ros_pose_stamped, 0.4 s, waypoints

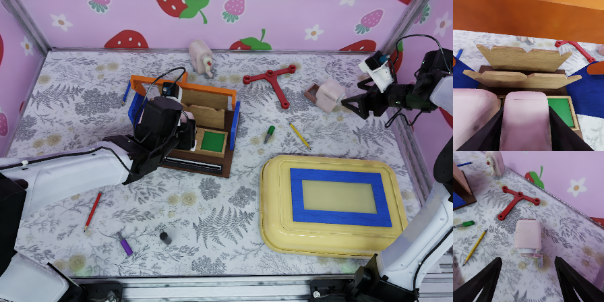R 493 -380 101, 57 55 -62, 70 -71 1, 80. L 397 91 93, 75 -20 -64, -19 -98 8, 56. Camera 0 -3 696, 47 -3 -88, -2 -100 3
right_pose: {position: {x: 0.4930, y: -0.3804, z: 0.1010}, orientation: {x: -0.830, y: -0.345, z: -0.408, w: 0.161}}
right_gripper: {position: 0.0797}
left_pose: {position: {x: 0.3969, y: 0.0908, z: 0.0934}, orientation: {x: 0.902, y: -0.067, z: 0.419, w: 0.078}}
left_gripper: {position: 0.0556}

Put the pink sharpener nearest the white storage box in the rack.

right_pose: {position: {x: 0.4932, y: -0.3804, z: 0.1013}, orientation: {x: -0.830, y: -0.345, z: -0.407, w: 0.161}}
right_gripper: {position: 0.0786}
left_pose: {position: {x: 0.3968, y: 0.0889, z: 0.0874}, orientation: {x: 0.914, y: -0.083, z: 0.395, w: 0.039}}
left_gripper: {position: 0.0144}
